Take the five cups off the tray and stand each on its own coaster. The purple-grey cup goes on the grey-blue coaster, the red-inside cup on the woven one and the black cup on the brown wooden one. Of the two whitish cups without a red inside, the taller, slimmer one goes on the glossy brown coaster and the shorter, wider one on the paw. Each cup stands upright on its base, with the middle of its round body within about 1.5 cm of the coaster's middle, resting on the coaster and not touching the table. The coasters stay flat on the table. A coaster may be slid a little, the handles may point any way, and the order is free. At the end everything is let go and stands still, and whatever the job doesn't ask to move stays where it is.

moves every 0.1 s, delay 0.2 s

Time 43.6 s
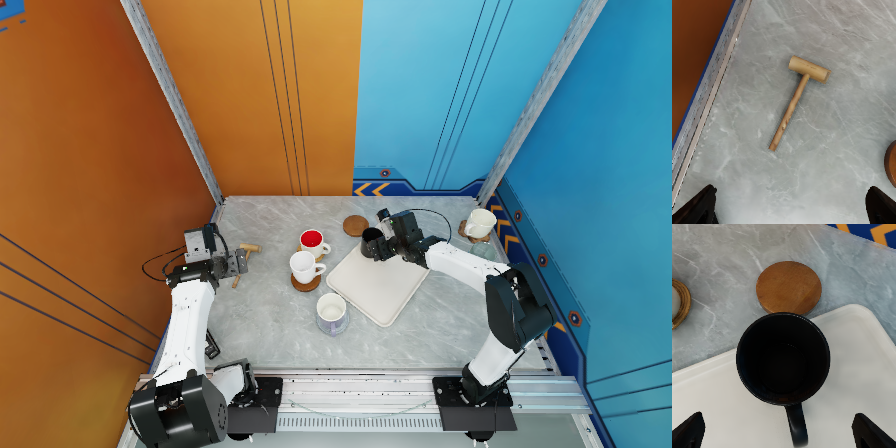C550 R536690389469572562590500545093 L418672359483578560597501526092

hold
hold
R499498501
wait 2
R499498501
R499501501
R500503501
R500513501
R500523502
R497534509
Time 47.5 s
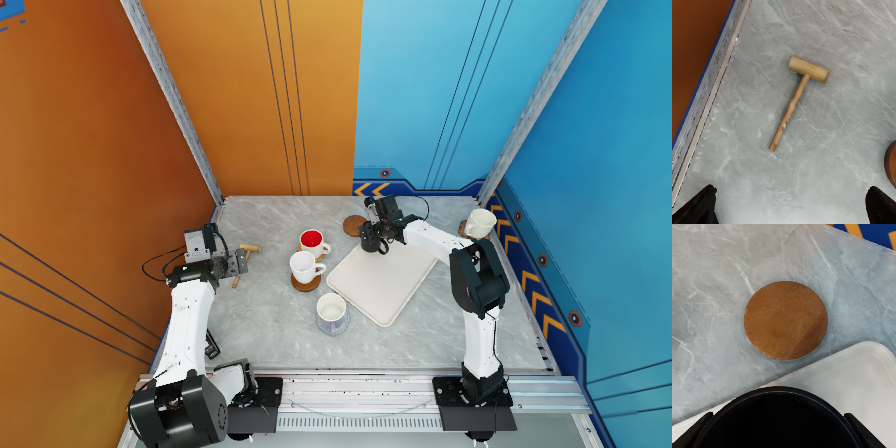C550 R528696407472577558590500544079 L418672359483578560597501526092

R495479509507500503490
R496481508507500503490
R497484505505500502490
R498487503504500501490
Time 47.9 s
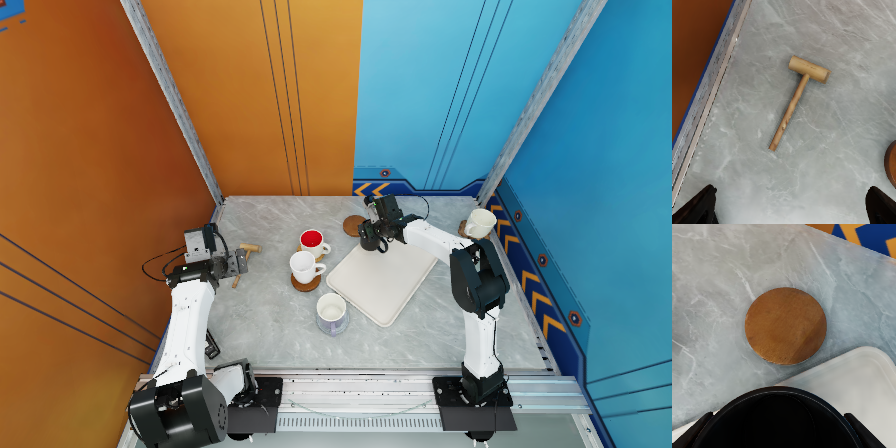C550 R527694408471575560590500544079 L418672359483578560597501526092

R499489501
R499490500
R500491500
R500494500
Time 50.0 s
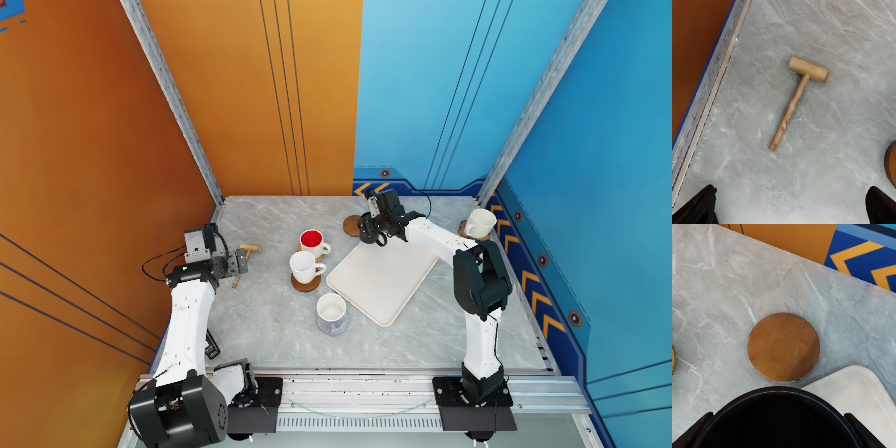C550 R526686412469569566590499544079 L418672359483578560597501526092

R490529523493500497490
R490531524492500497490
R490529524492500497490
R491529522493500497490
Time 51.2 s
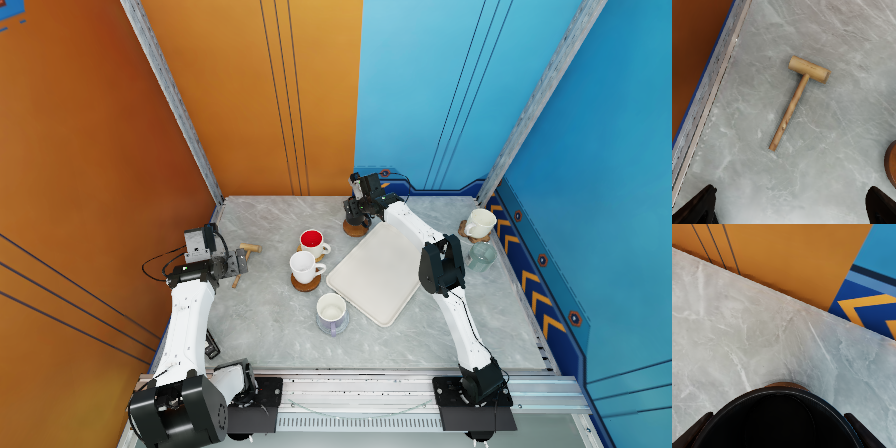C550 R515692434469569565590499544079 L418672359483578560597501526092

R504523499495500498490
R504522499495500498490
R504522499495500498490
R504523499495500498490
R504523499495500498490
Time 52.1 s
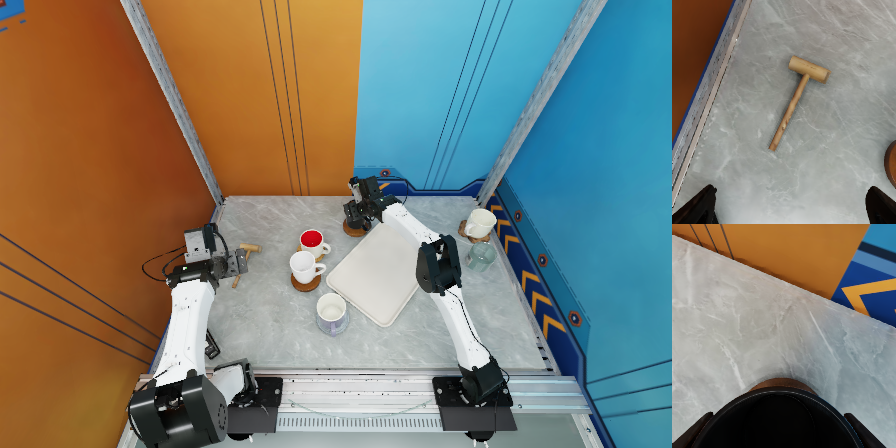C550 R516699434471572563590499543079 L418672359483578560597501526092

R499505501500500500515
R499505501500500500515
R500497498500500500514
R502493493
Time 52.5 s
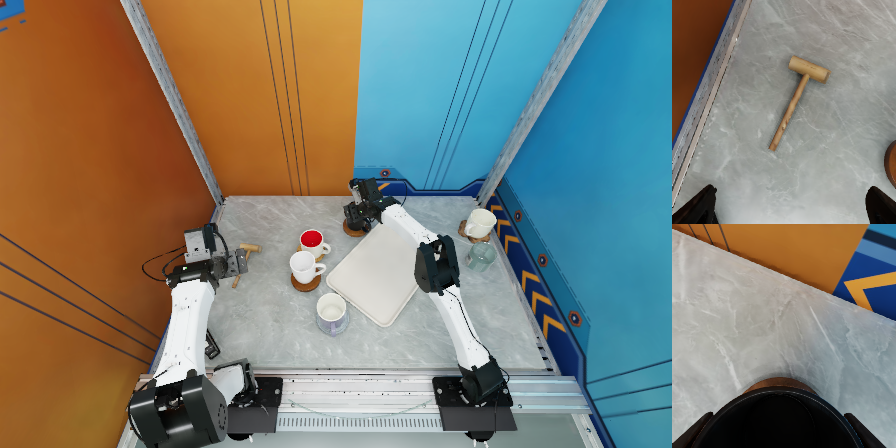C550 R516698436470571564590499543092 L418672359483578560597501526092

R506476485496500499500
R509453479496500499500
R513436471496500499500
R515425466497500499500
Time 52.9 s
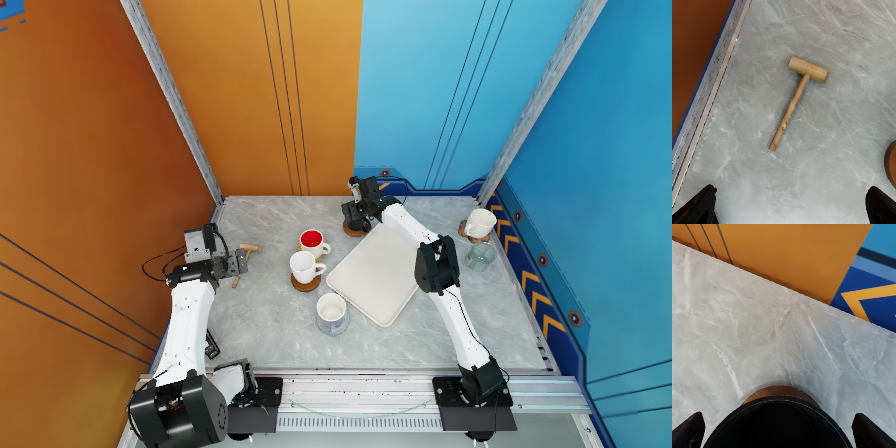C550 R516695435470571564590499543092 L418672359483578560597501526092

R519446460496500499500
R520474458494500498500
R523510452492500497500
R522528454493500497500
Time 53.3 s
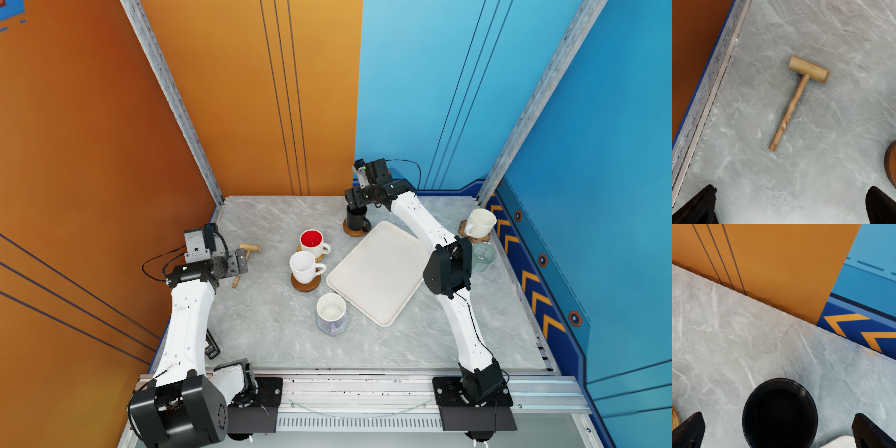C550 R520670427468567567590499543092 L418672359483578560597501526092

R518531462494500498500
R513519473
R507506486
R504502490
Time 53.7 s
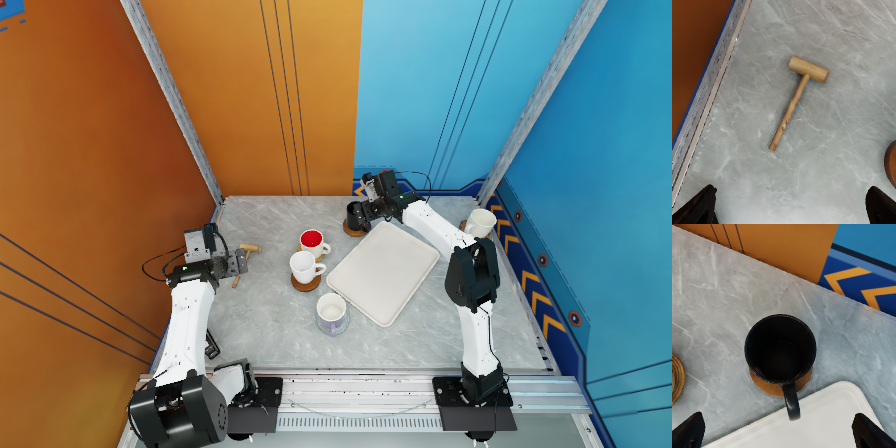C550 R526679415471572562590499543092 L418672359483578560597501526092

R503501492
R503505491
R504507489497500499500
R505508488496500499500
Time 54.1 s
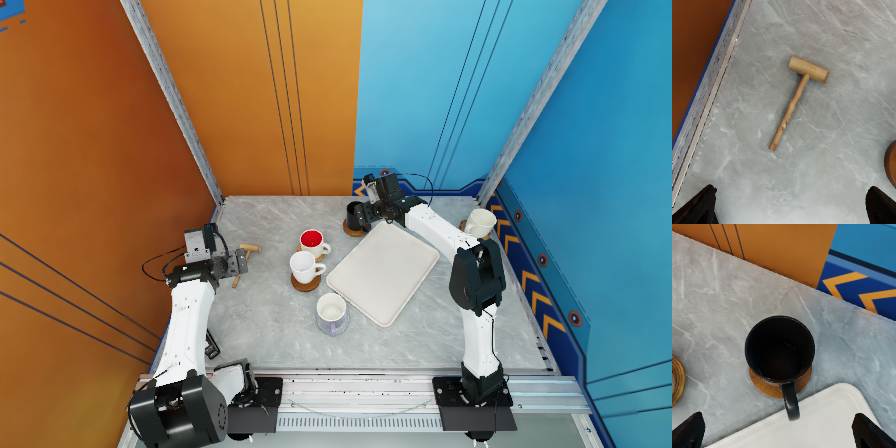C550 R525677416470570565590499543093 L418672359483578560597501526092

R504506490496500499500
R502504494
R501504495
R501504495
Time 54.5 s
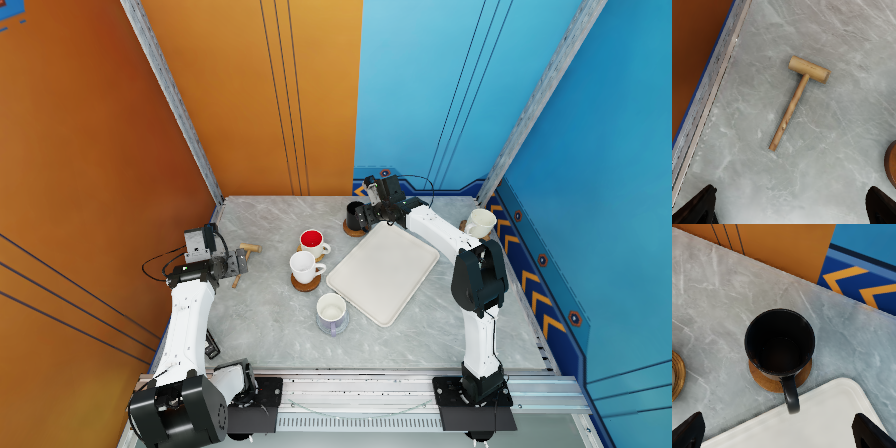C550 R526678414470571564590499543093 L418672359483578560597501526092

R501504496
R501503497
hold
hold
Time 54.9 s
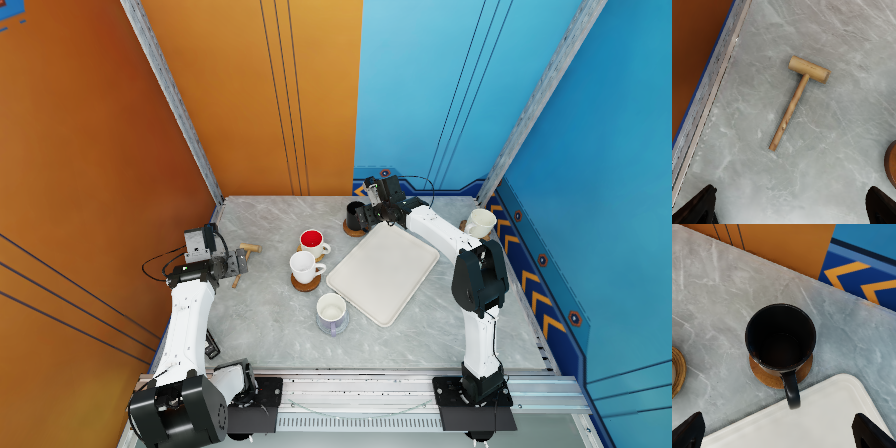C550 R527679413470572563590499544093 L418672359483578560597501526092

hold
hold
hold
hold
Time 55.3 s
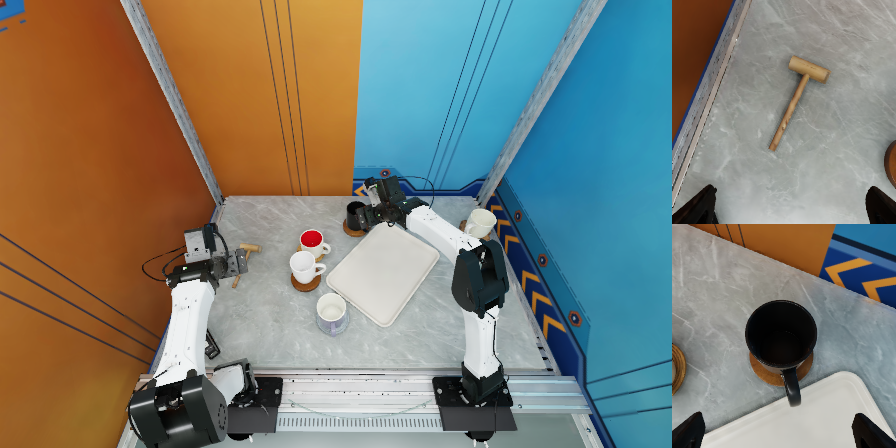C550 R527679413470572562590499544093 L418672359483578560597501526092

hold
hold
hold
hold
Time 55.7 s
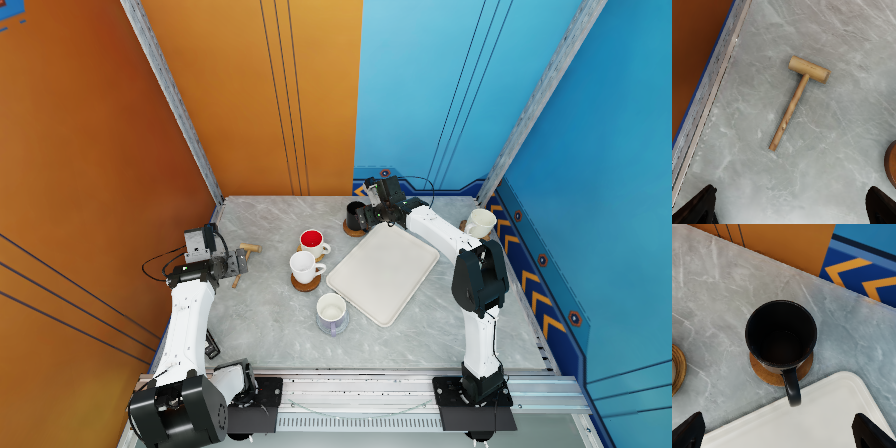C550 R527679413470572562590499543093 L418672359483578560597501526092

hold
hold
hold
hold
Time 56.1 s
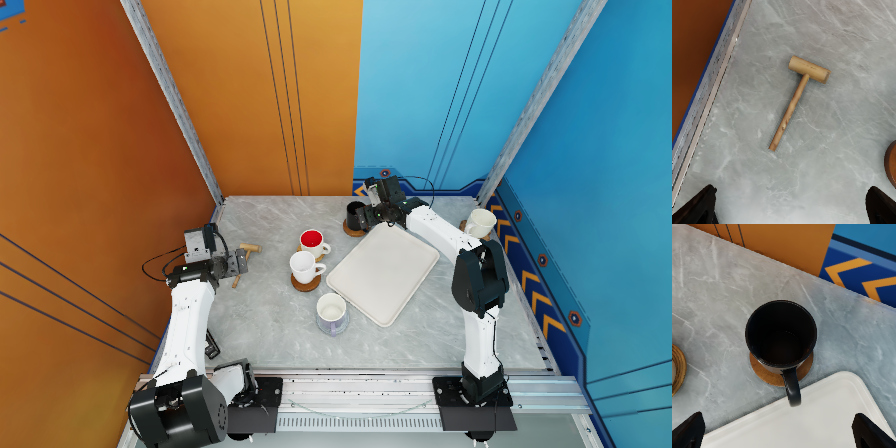C550 R527679413470572562590500543093 L418672359483578560597501526092

hold
hold
hold
hold
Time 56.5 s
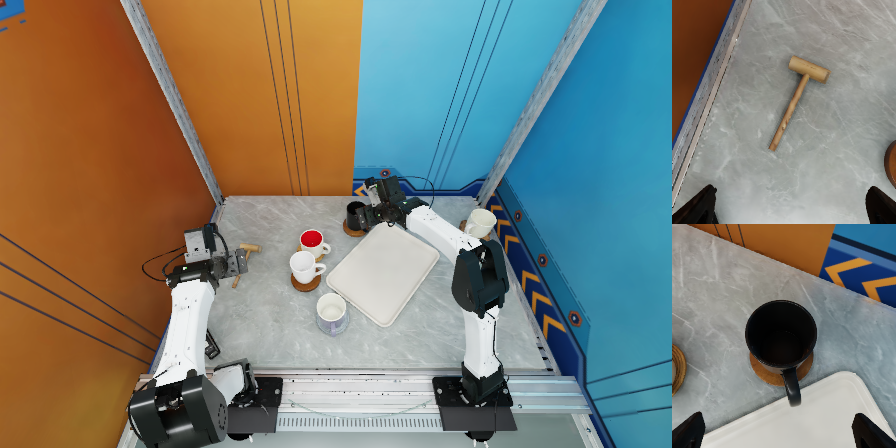C550 R527679413470572562590500543093 L418672359483578560597501526092

done
